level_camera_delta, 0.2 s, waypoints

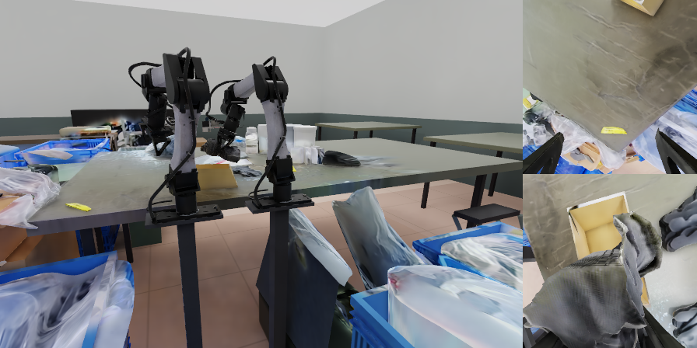R -171 191 1159, -40 91 -9, 0 9 100, 55. L -395 149 995, -29 92 27, 63 40 -67, 92. Camera 344, 0 25 97, 100 0 0

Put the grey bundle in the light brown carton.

R469494493500485507461 L500500500
